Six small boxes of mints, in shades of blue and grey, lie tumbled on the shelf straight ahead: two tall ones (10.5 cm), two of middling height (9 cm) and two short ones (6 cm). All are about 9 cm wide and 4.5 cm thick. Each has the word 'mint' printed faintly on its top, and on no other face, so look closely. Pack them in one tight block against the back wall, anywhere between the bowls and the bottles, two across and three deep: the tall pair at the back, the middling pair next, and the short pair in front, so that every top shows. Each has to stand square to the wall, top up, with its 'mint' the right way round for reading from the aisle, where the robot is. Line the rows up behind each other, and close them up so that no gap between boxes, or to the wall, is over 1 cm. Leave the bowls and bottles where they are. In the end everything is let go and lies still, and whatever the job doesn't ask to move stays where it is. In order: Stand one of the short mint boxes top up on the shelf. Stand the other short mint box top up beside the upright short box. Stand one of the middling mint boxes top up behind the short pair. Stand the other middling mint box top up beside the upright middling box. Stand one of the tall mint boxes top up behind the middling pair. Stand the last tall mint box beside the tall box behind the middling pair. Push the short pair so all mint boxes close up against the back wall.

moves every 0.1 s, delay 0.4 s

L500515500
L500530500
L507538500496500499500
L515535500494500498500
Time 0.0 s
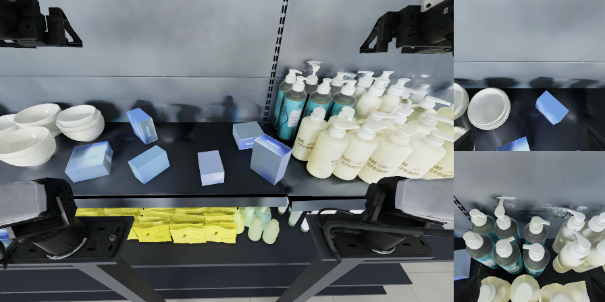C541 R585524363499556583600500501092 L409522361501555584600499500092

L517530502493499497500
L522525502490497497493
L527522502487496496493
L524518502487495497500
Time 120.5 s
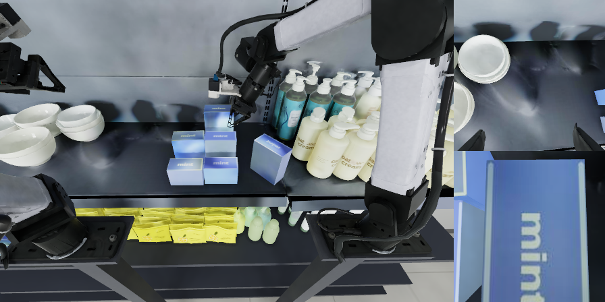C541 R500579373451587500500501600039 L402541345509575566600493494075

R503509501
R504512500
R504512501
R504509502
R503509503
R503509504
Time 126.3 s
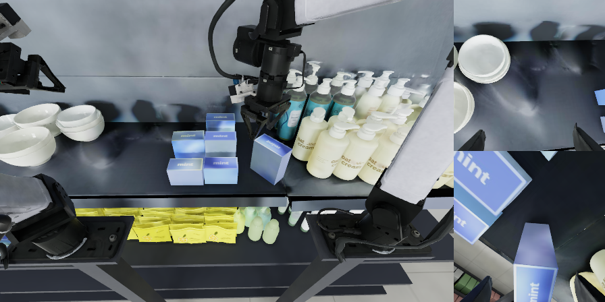C541 R521569345496600496572505569072 L402541345509575566600493494075

R504491499504500499500
R503491498504500499500
R503493499504500499500
R502496499
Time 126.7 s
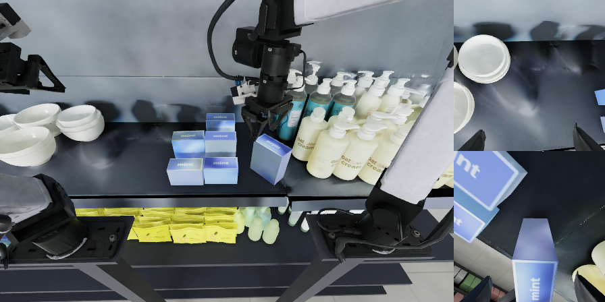C541 R522569345498600496575504566072 L402541345509575566600493494075

R502499500
hold
hold
hold
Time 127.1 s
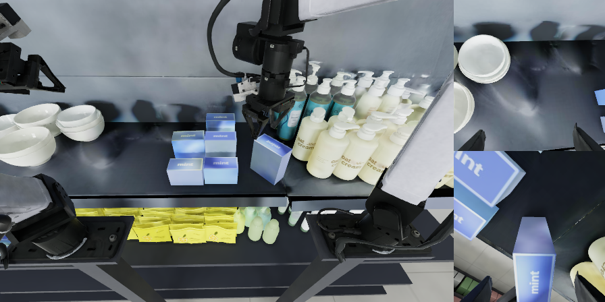C541 R522567345499600500575501567072 L402541345509575566600493494075

hold
R502515496498500499500
R505529492496500497500
R504526494497500498500
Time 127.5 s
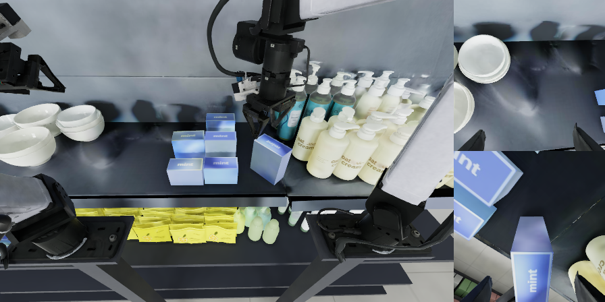C541 R523567345500600500575500567072 L402541345509575566600493494075

R500527498498500499500
R498532501
R499531499
R500526498
R498517500
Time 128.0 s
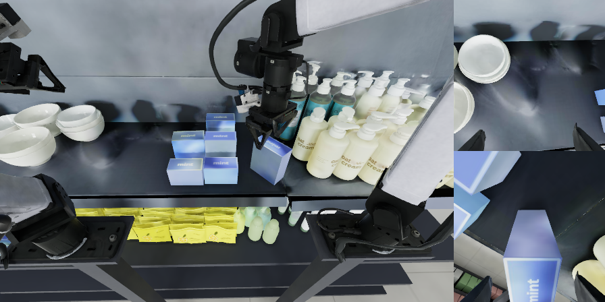C541 R525575342502600498575500567072 L402541345509575566600493494075

R498512501
R498509501498500499463
R498509501498500499463
R498509501498500499483
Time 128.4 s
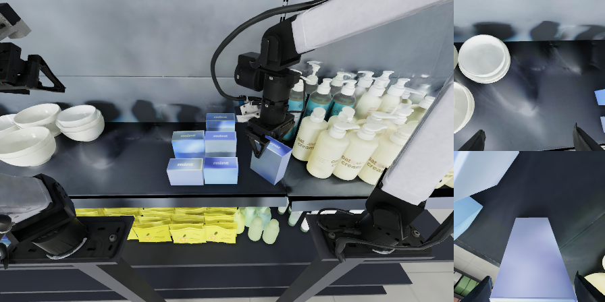C541 R525581342502600498575500567072 L402541345509575566600493494075

R498509501499500499495
R498509501
R498508501
R498508501498500499506
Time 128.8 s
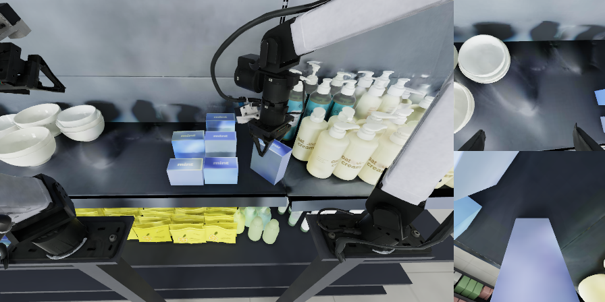C541 R525581342502600498575500567040 L402541345509575566600493494075

R496494503499501501500
R495479506501502502500
R493473507501502503500
R491465511504509509500
R493462511505515513500
R494460509505520515500
R494457511505523518500
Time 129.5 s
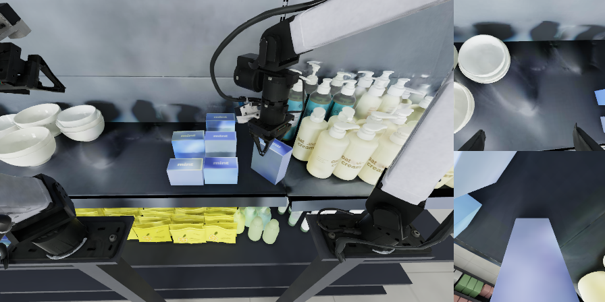C541 R525579342503600497575500566040 L402541345509575566600493494075

R492459511505524519500 L513504504503506505500
R492462509504524519500 L525508507506512509500
R490464509504524519500 L534507508508515511500
R487465510504524520500 L535504507509514512500
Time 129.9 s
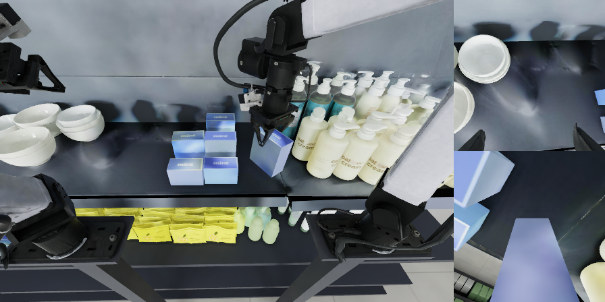C541 R525573343496600500583503556040 L402541345509575566600493494075

R486467511503524520500 L533502506509513512500
R486469510502524520500 L531502504508512512500
R484472510501523520500 L530501504509511512500
R483474509501523521500 L530500504510511513500
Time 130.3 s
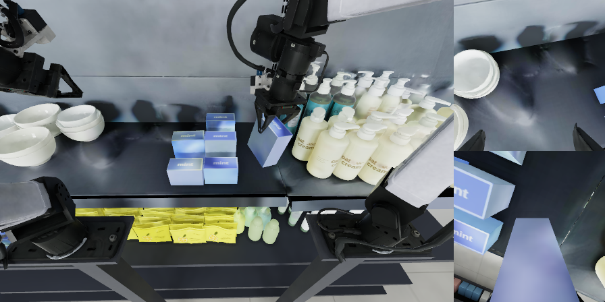C541 R523565345481598507593515534040 L413543348514569571597506476075

R483477507499523520500 L529501503510511513500
R483479506497523520500 L528500503511510513500
R482481506497522520500 L528499502512509513500
R481482506497522520500 L528499501512509513500
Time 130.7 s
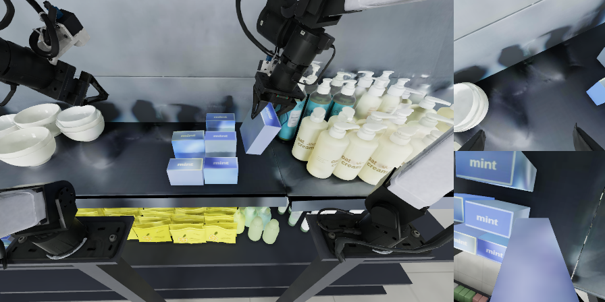C541 R518559349469594515594529516040 L424543350520563575590520460075

R479482505496521520500 L528499500513509513500
R478482504496520521500 L528499500513509513500
R479483505496520521500 L529500498514509513500
R480484505495520521500 L530500497515509514500
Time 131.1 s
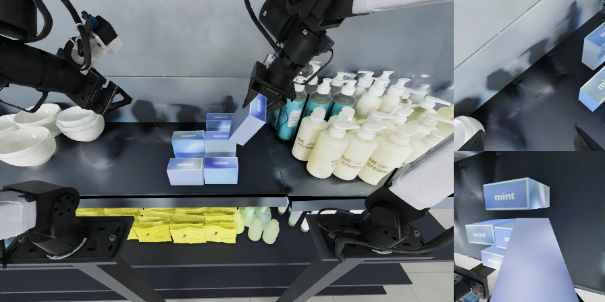C541 R512556354456586526588547492040 L440543350529555578575538446075

R481484505495520520500 L531502495515509514500
R482485506496520519500 L531503494515508515500
R489486504497515514500 L518502497511504512500
R492486506497514513500 L515502496511502512500
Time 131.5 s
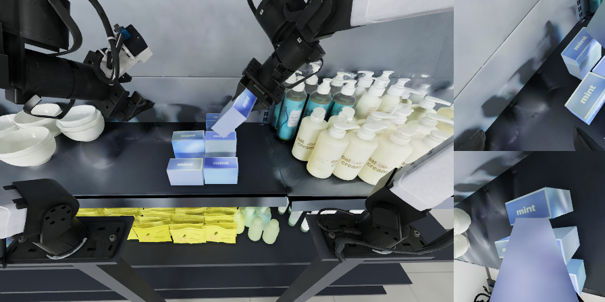C541 R505555357447578534574562474040 L454543348538546580561553441075

R492486507499513513500 L516500496511503510500
R491486507500513513500 L519501494510504509500
R494488504499510510500 L512502497508502508500
R496488505499509509500 L509502500507501507500
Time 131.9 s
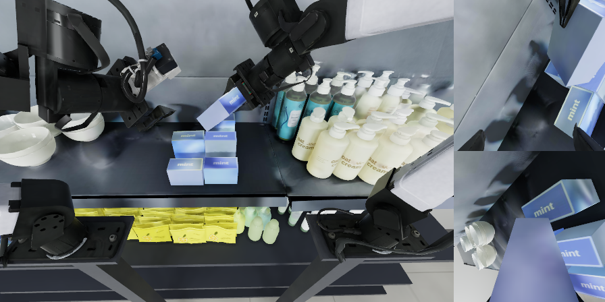C541 R499554358442571539559570460040 L464544346543540581548566442075

R496487506501508508500 L508501503506500505500
R496488505501507507500 L508502503505500505500
R496489504501506506500 L507503503504501504500
R497490504501505506500 L507502502504501504500
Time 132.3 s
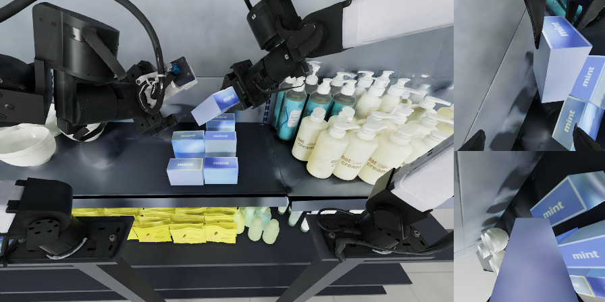C541 R496553360439566544547575453040 L471544344545536582540574446075

R497491504501505506500 L507502502503501503500
R497491504501505505500 L507501502503501503500
R496491504501504505500 L506501501503501503500
R497491504502503504500 L504501500503501502500
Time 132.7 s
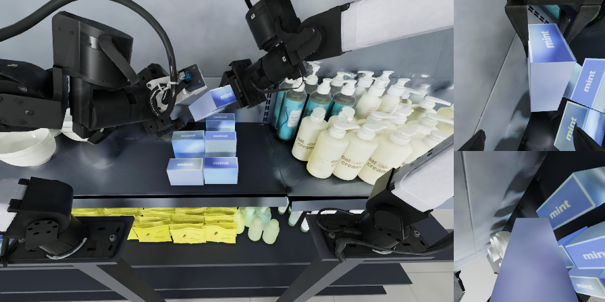C541 R495552361439563547540577450040 L475546345545535582536577447075

R499493503502502503500
R499494502
R499493502
R499491503
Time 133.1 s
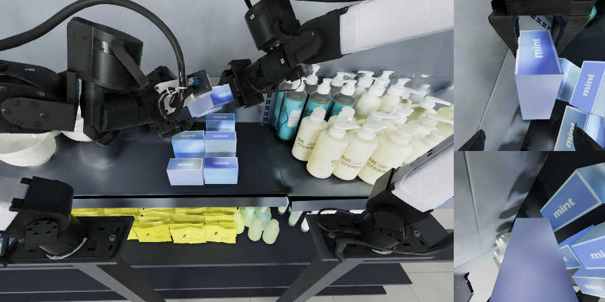C541 R494552361438561549535578448040 L477547345546534582534579448075

R499492502
R499493502
R499493502
R499494501
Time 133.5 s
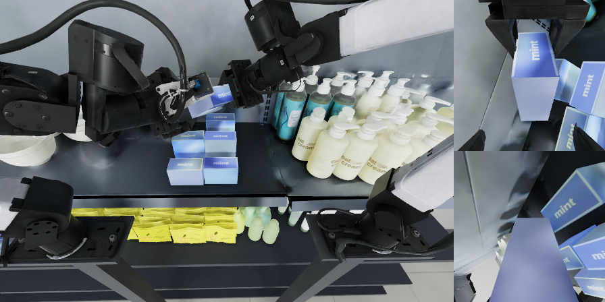C541 R494552361438561550535578448040 L477547345546534582533579449075

R499494501
R499494501
R499495500
R499495501
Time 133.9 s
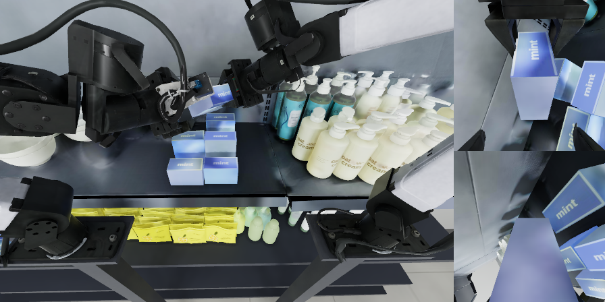C541 R494552362438561550534578448040 L477547345545533583533580450075

R499495500
R500495501
R500495500
R500495500
R500495501
R500496501
R499497501
R500499500
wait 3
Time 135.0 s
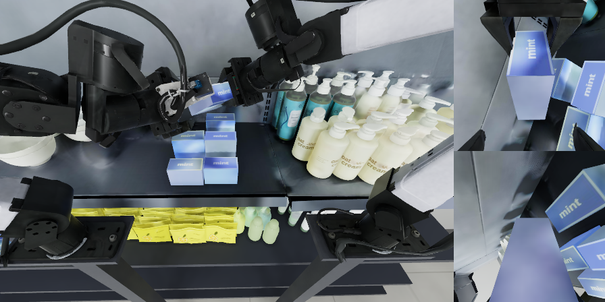C541 R494551362438560551534579449040 L477547345545533583533580450075

hold
L502510510499500501500
L505521521498500502500
L509521527497501502500
L512518527497502502500
L515505525499503500500
L517497525501503498500
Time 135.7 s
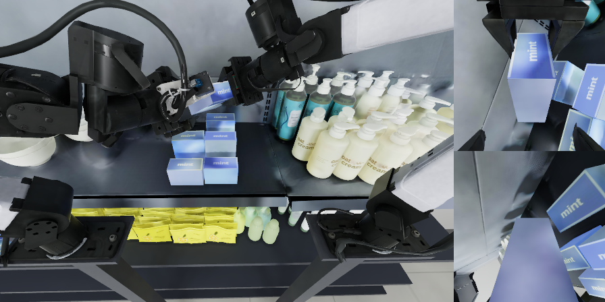C541 R494550362438559551533579449040 L478547347546531583535580451075

L515490522502503497500
L513485519503502496500
L508486513502501497500
L506487509
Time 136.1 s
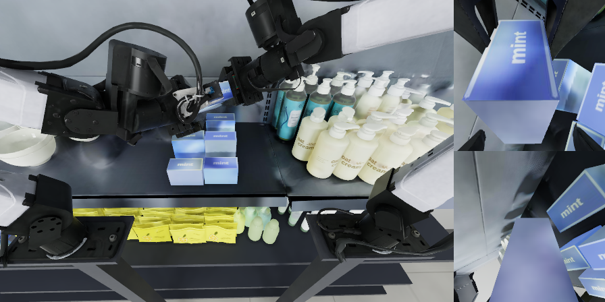C541 R494550362438559551534579449040 L482555356544535583533579449075

L504487508501501498460
L503487508502500498460
L503488507501500498482
L503490506501501498495
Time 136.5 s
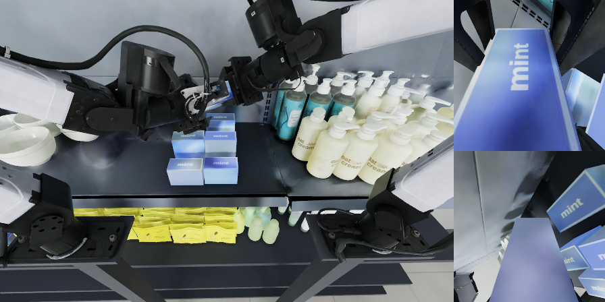C541 R494550362438559551534579449040 L484554359546534582533579449075

L503490505
L503492504
R499502498499499499533 L502492503501500498506
R498502498499499499533 L502493502
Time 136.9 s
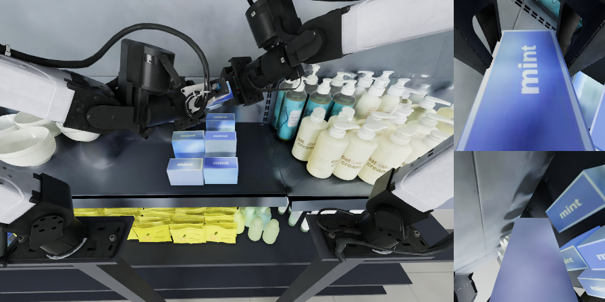C541 R494550362438559551534579449040 L484553360546533582533580450039

R498502498499499499516 L500495501
R499503499 L498499500
R500504499 L498500500
R500504499 L498500500
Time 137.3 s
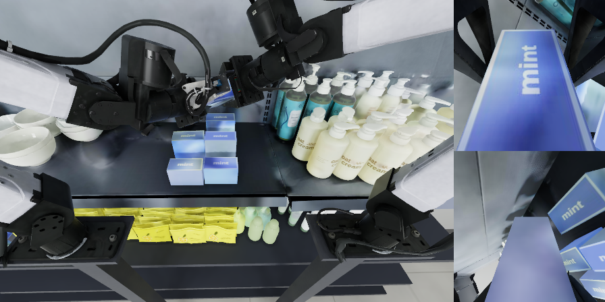C541 R494549362438559552533580449071 L485551361548532582533580450039

R508497494500501499500 L498500500
R516489490
R525479486
R530474484501502502500
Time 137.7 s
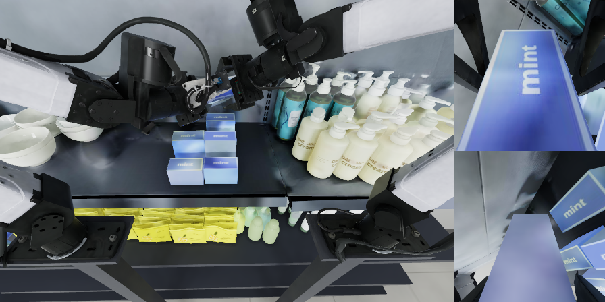C541 R494549362438559551533580449071 L486551361548532582534579450039

R536487487504500498500 L487502497497502501500
R541502491507498494500 L475505495493505502500
R532514496505498492500 L479503494494505501500
R529525501506496489500 L480511492492508501500
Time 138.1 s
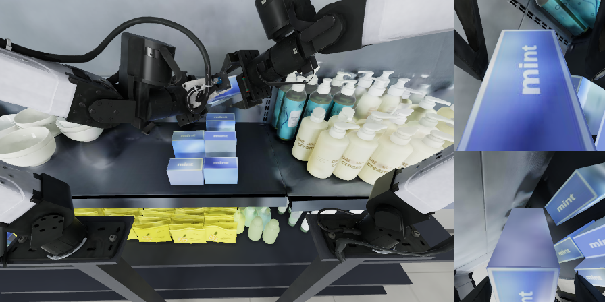C541 R498545357438560551534579449071 L486551361548532582534579450039

R528529506508495487500 L475524491488511504500
R531529508509495486500 L471528491487511504500
R534514507512494486500 L478527492486514501500
R539503505514493486500 L485530493484517500500
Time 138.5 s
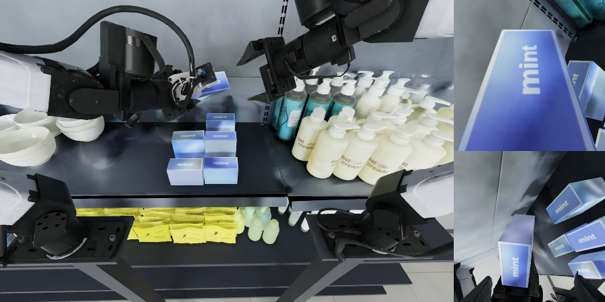C541 R508539354438556555536582456071 L478549361547535581535577446039

R534501502512494488500 L492529492486516500500
R534499499512494487500 L501526496487517498500
R535500497510494485500 L503523502487518496500
R536497498510495486500 L502521506486517495500
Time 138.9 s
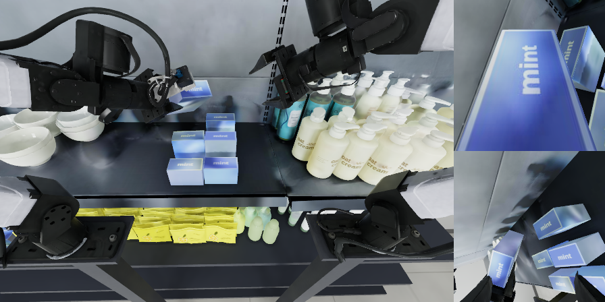C541 R520542357443557559549581468072 L464557363548549573532568433039

R537494499512494485500 L503514509488517492500
R539492499513493484500 L505510510489518490500
R534492499512493486500 L506509506491517490500
R533495499512492484500 L506509502491517488500
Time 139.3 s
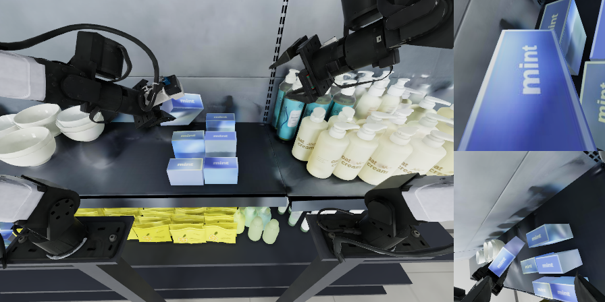C541 R530540357447557563559578479072 L460565365554558561527557422039

R536500498510492482500 L505508500490517487500
R531502499509493484500 L505506499492515488500
R531502498508492483500 L505506497493515486500
R535504495507492481500 L505507495492515484500
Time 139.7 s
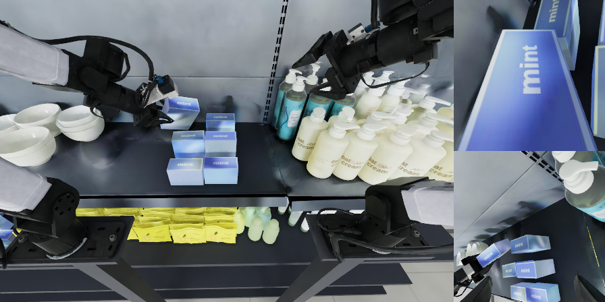C541 R544537356454558568572569490072 L457571370564561546523542412039

R531503495506493483500 L504506495492514485500
R531502494506492481500 L506506493493514484500
R534503492504492480500 L507505494493514482500
R530503493503494482500 L507504494494512484500
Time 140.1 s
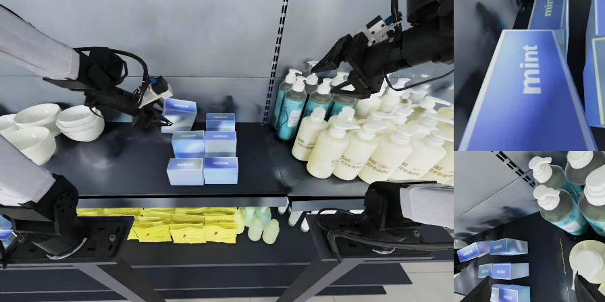C541 R555539355461561569582558495072 L456575372572560534519530407039

R530503493502493482500 L509501496495511483500
R530504492501493482500 L512496498496511483500
R530504493500494483500 L512495499495510483500
R519504497500494488500 L510494498497508486500
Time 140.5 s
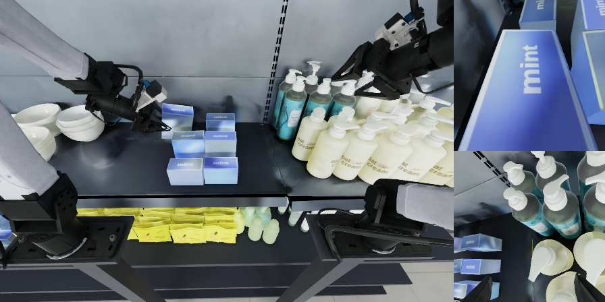C541 R568540352472566570592539500072 L455581371582554519513514402039

R516503497499495490500 L509495499499506487500
R515502496498496492500 L509496500500505488500
R516501496498498492500 L510499499498505489500
R514502497498498493500 L509499498497504490500
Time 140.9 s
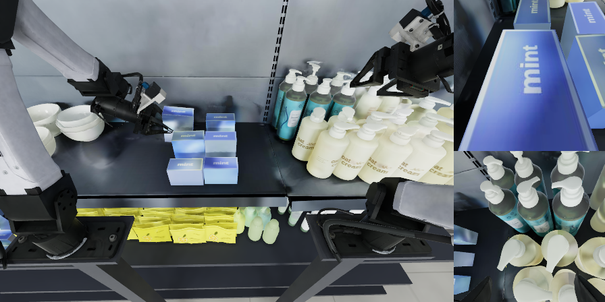C541 R577540349481570569597523504072 L456582372588547508507505400039

R512502497498499494500 L509498498498504490500
R512503497498500495500 L510498498498504490500
R513504497498500496500 L510498497498504490500
R514504497497501496500 L510499497497504491500
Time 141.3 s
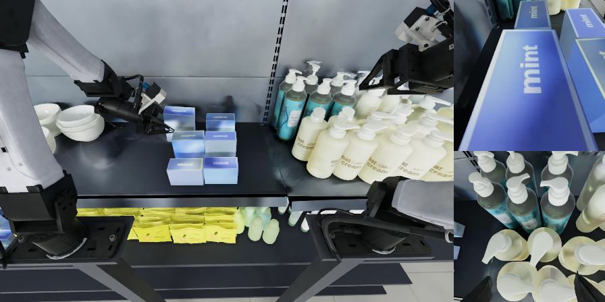C541 R581540347485572568599514507072 L457583373590543506504504400039

R512504498497501496500 L510498496497504491500
R508503499498501498500 L509497497498503492500
R506504498 L508496496499503492500
R505504499 L508495495499502493500
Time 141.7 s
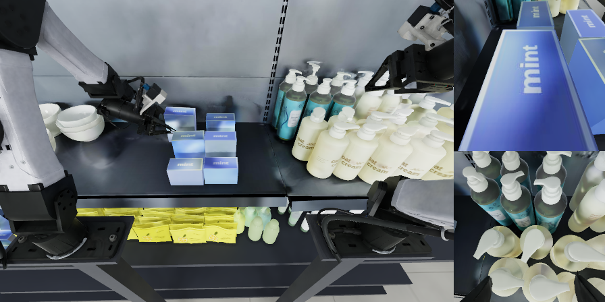C541 R584540346488573567599509508072 L458584374591541504503502400039

R505504499 L508496495499502493500
R505504499498502501500 L508496494498502493500
R504504499 L508497494498502494500
R502503500 L506498495499502495500
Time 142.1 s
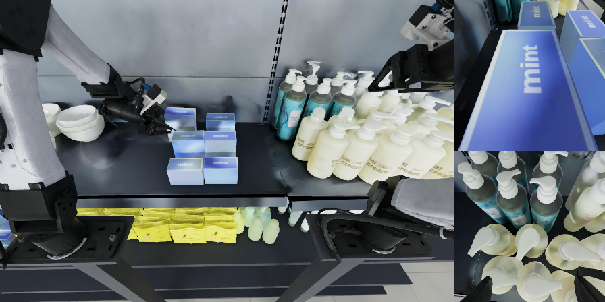C541 R585539346489574567599506509072 L458584374591540503502502400039

L504498497500501497500
L502499498
hold
L500501498
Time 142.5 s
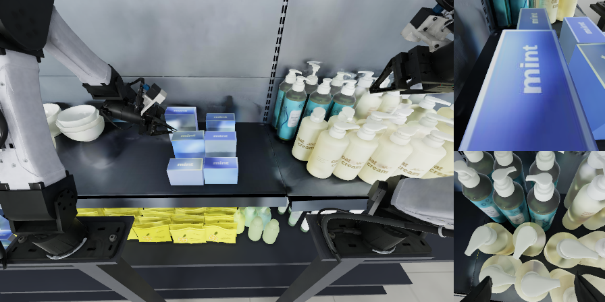C541 R586540346490574566599507508072 L459583373593536501501501400039

L500502498
L500502498
L500502498
hold
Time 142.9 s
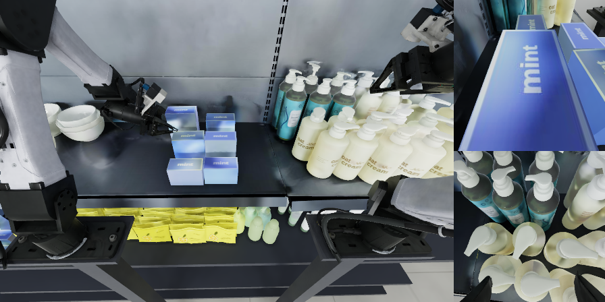C541 R586540346490575566599507507072 L460583373594534501500501400039

hold
hold
L505503500
L509506501499500502500
L509506499
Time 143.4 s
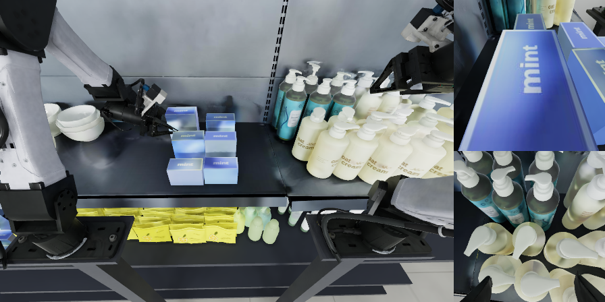C541 R586540346490575566599507507072 L460583373594534501500500400039

L507506499497499502500
L506506500498499502500
L506506500498499502500
L506505500498499502500
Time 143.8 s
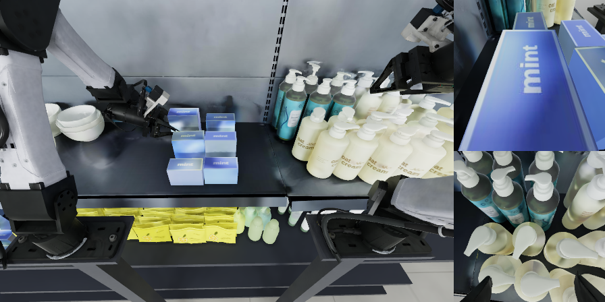C541 R586540346490575566599507507072 L462584373594534500500502400039

L505505500497499502500
L505505500498499502500
L504505501
L502505500
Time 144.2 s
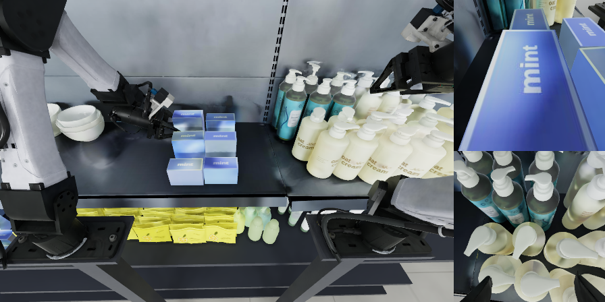C541 R586540346490575566599507507072 L465586373594535500500502400039

L500503500
L499503500
L499502500
L499502501
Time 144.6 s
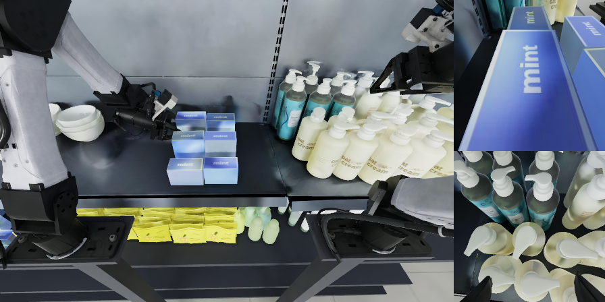C541 R586540346490575566599507507072 L467587373594535500500501400039

L499502501
L499502501
hold
hold
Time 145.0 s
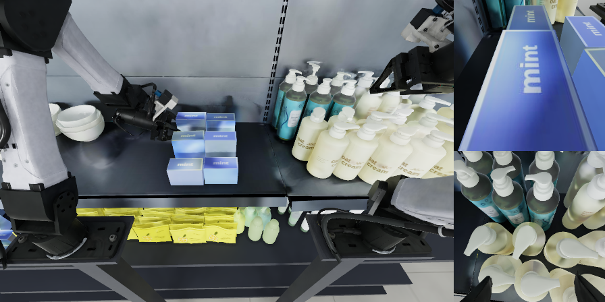C541 R586540346490575566599507507072 L467588372594535500500500400039

hold
L500501501500500500533
L500501501500500500533
L500501501500500500516
hold
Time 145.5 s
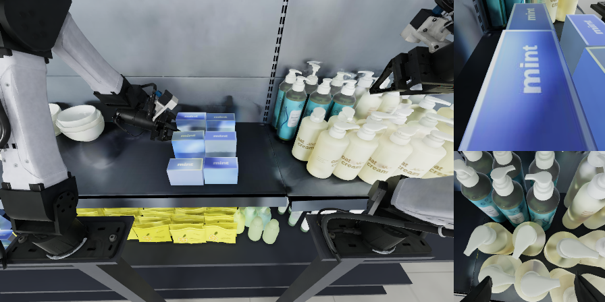C541 R586541346490575566599507507072 L467588373593536500500500400039

hold
hold
L488496504500499500500
L476492508501498500500
